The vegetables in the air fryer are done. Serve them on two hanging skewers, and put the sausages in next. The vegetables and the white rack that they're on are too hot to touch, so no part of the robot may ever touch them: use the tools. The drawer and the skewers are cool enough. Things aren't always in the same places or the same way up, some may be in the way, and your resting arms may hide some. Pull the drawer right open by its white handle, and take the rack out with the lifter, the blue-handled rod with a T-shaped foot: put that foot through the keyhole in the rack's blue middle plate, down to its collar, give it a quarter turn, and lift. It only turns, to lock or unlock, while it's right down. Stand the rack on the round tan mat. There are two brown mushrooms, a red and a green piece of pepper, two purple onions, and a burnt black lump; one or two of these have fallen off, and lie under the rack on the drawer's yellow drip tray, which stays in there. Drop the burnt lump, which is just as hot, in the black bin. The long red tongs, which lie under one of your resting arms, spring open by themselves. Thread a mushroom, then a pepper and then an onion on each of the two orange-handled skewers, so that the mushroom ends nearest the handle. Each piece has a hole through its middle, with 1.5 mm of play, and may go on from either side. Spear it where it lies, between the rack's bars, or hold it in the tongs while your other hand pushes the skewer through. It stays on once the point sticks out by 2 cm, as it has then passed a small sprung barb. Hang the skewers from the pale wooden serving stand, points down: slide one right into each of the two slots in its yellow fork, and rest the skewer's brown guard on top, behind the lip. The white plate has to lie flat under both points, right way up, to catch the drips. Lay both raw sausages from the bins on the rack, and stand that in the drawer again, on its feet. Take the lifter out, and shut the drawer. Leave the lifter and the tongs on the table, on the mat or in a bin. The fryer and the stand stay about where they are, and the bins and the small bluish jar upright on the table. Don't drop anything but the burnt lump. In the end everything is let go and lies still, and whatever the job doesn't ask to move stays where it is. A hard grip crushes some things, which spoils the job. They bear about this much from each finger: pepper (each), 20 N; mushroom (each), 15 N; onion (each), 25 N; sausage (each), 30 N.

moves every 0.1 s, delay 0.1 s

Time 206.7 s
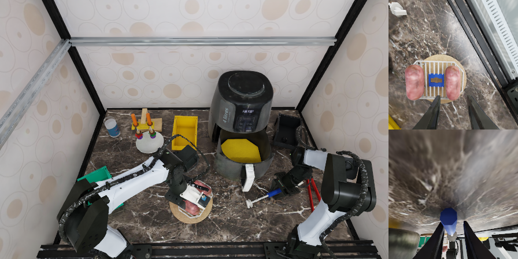C551 R589720338462591483538498408034 L497692322528595485451501413048

L464482511501462498500
L458488510501459498500
L458490511501458499500
L458491513502457499500
L459491514503457499500
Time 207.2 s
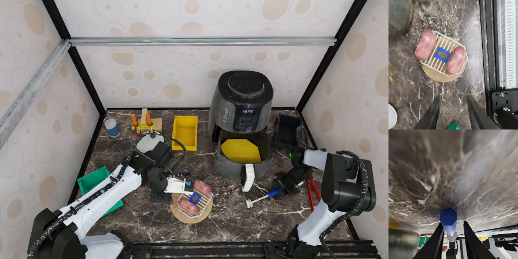C551 R589720338462591483538498408034 L482687325535594502499502400048

L458491514503457498500
L458490515503457498500
L457490516503457498500
L457491515503458499500
L456491513503457499500
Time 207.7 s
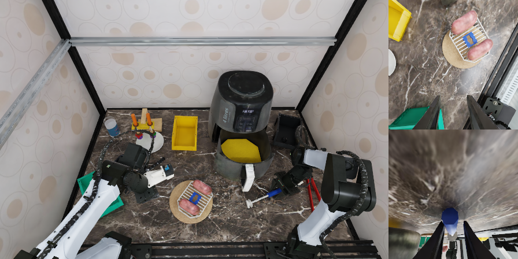C551 R589720338462591483538499408034 L467683330531592523551504414048

L456491513503457499500
L455491513503457498500
L454491513503456498500
L454490513504456499500
L454489513504456499500
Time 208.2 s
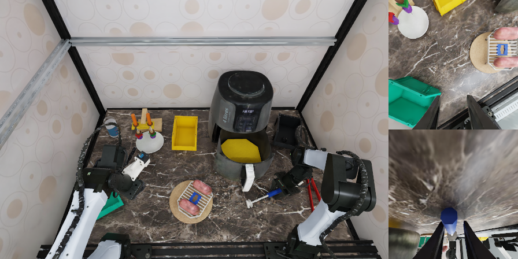C551 R589720338462591482539498408034 L451681334518591538588502453048

L453487514505456499500
L452485516507455499500
L453482517508457500500
L454480518508459501500
L461480517508468502500
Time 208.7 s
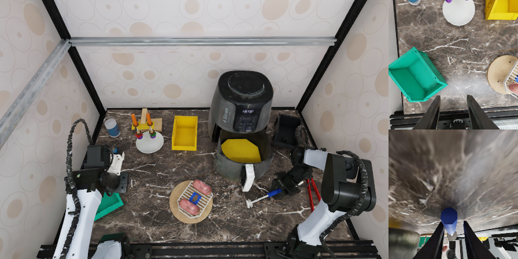C551 R589720338462591482539498408034 L436680336500591541600499504048

L468481516508476503500
L478482513507485503500
L484483511507491504500
L488484510506494504500
L489485509506496505500
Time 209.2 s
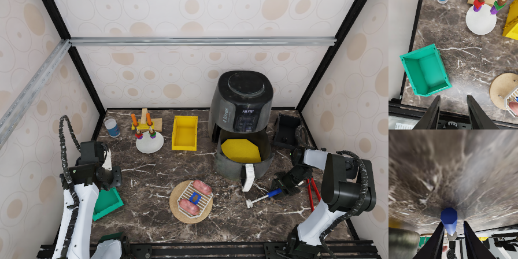C551 R589720338462591482539498408034 L431679338493591541598497521048

L489485509506496505500
L489485509506496505500
L491487508505497504500
L493492505504498503500
L496496502
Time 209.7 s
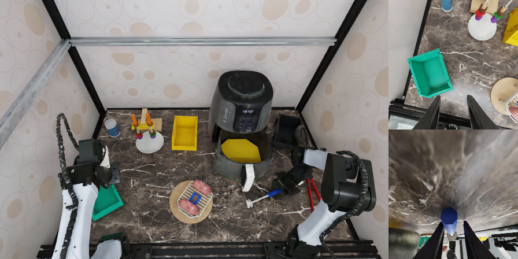C551 R589720338462591482539498408034 L428676340489589545597500524048

L498499501
hold
hold
hold
hold
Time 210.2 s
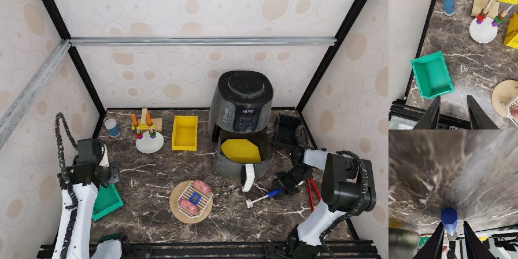C551 R589720338462591482539498408034 L428675341488588546597501525048

R499500502500500500494
R498500505500500500494
R498500504500500500469
R498500502500500500472
R498500500500501500484
R498500500500501500484
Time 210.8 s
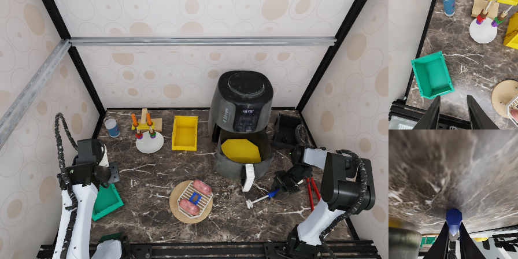C551 R589720339462591483539499408017 L428675341488588546597501525048

R498500500500501500484
hold
R498500497499501500490
R498499495498501501490
R498486492496500501490
R498474489495500501490
R499459489498499499490
R500449491503498497490
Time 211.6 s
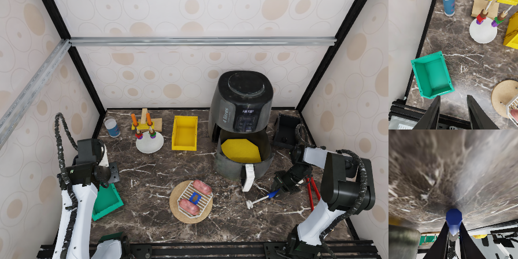C551 R589716338462590480539496408017 L428675341488588546597500525048

R501436486512494492490
R501429481519491488490
R499423479526490483490
R498421482531490480490
R487429491534490480490
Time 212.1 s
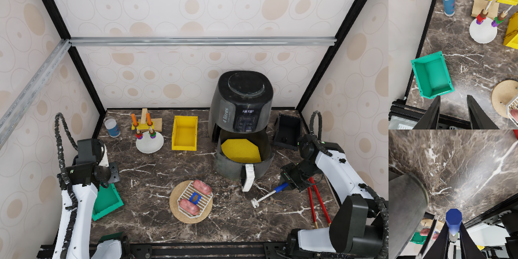C551 R588688334478597506551516415018 L428675341488588546597500525048

R478438501535492480490
R466451510535491482490
R460457518535493484490
R448460526538491487490
R436458531541489489490
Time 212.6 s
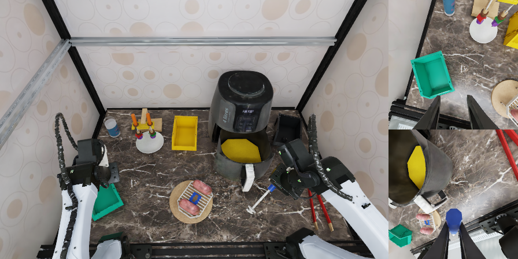C551 R570671329493592538579528445018 L428675341488588546597501525048

R424458533542486491490
R417458533542484492490
R413457532542483493490
R411454529542482495490
R411453525540481496490
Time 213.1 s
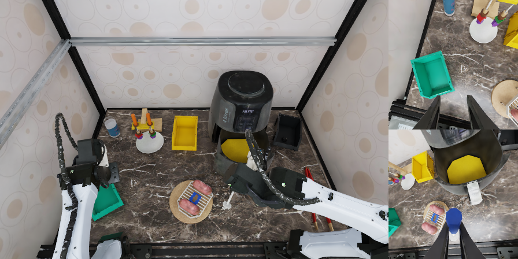C551 R536666333490574567597523489018 L428675340488588546597501525048

R413454523538482496490
R428465518532487500490
R442475513526491503490
R466492506517496504490
R483507502511500504490
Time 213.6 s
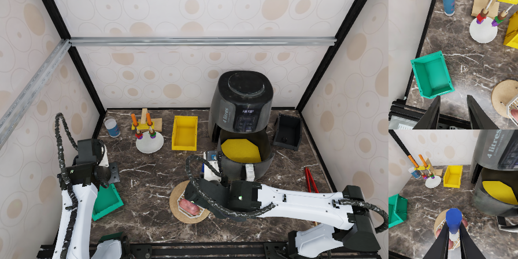C551 R510664336477554581597512519018 L428675340488588546597501525048

R494507502507502504490
R496498505506503505490
R495487507507504508490
R496484507507504508490
R496485507507504507490
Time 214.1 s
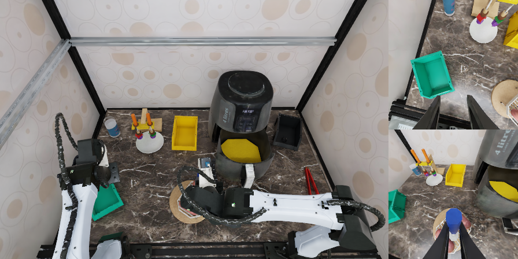C551 R509669335478554581597509520018 L428675340488588546597501525048

R497486507506504507490
R497488506505503506490
R498491504504502505490
R499494502502501503490
R500497501
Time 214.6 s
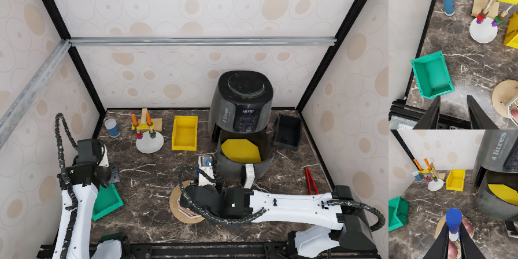C551 R508666336478548585597513518018 L428675340488588546597501525048

R500498500
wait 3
R499504500498499501490
R497508501497499502490
R496513501497499502490
R495518499498499502490
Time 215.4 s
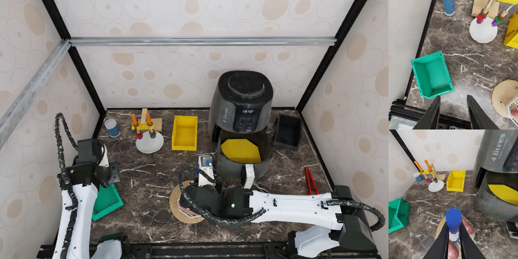C551 R508667336477548585597514518018 L428675340488588546597501525048

R497523498497499501490
R498527498497499499490
R497520498497499499490
R495515499497499500490
R495510499497499501490
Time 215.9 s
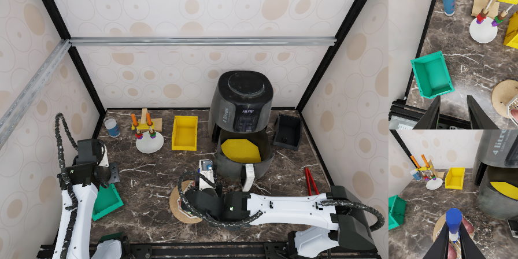C551 R509672336478548585598513518018 L428675340488588546597501525048

R496509499497499501490
R496509498497499500490
R497510498497499500490
R497509499
R498506499
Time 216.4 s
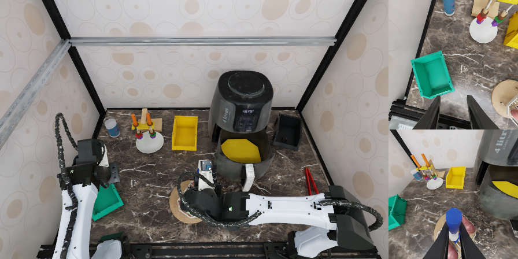C551 R508674336477549584597514518018 L428675340488588546597501525048

R498503499
hold
hold
hold
hold
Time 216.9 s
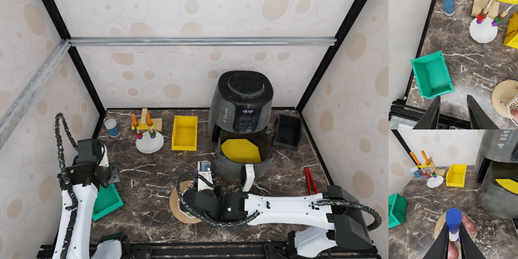C551 R507674336477550583597515518018 L428675340488588546597501525048

R500501501
R500502501
R501505501
R502507501
R502506501
R501503501
R501500503
